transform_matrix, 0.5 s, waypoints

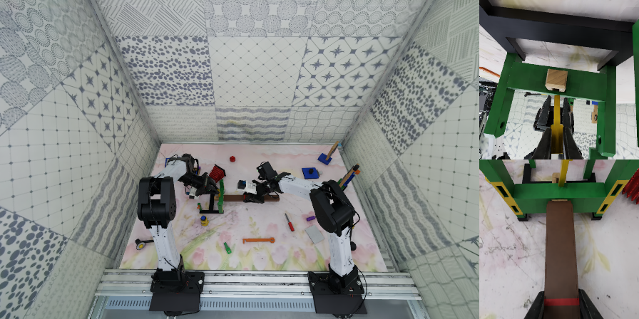R 351 39 46, -1 69 -73, 100 1 -1, 30. L 358 179 94, -9 -77 -63, 99 0 -14, 11. Camera -95 65 906, 62 1 -78, 1 -100 0
right matrix: 0.000 1.000 -0.008 0.351 0.728 0.006 0.686 0.039 0.686 -0.006 -0.728 0.046; gripper: 0.030
left matrix: -0.115 0.989 -0.088 0.358 0.634 0.005 -0.774 0.179 -0.765 -0.144 -0.628 0.094; gripper: 0.011

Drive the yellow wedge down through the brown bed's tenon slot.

right gripper: 0.000
left matrix: -0.043 0.999 -0.033 0.353 0.660 0.003 -0.751 0.183 -0.750 -0.054 -0.659 0.085; gripper: 0.000
